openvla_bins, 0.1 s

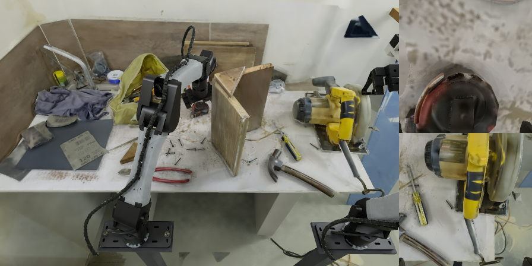R 483 -109 622, 1 20 98, 100 0 -1, 93. L 5 -119 978, 4 40 92, 93 -36 12, 93. Camera 724, -1 -64 -77

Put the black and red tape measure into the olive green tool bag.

128 128 128 128 128 128 255 129 129 130 128 128 129 252
